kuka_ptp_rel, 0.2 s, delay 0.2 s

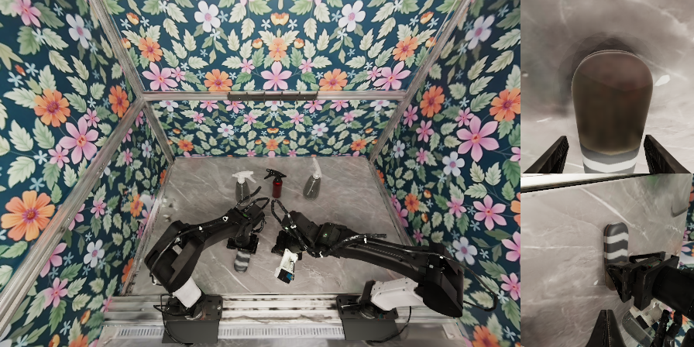R joints 58 80 54 -28 -15 -104, 157 19 143, 9 61 -79, 20 77 61, 0. L joints -40 94 53 -49 1 -28, 203 138 36, -1 0 -100, -22 -98 0, 70. Camera -113 69 903, 64 0 -77, -1 -100 0

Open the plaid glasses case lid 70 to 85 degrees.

R: PTP_REL {A1 0.78, A2 0.48, A3 -1.15, A4 2.83, A5 0.64, A6 0.41}
L: GRIP(70.5)
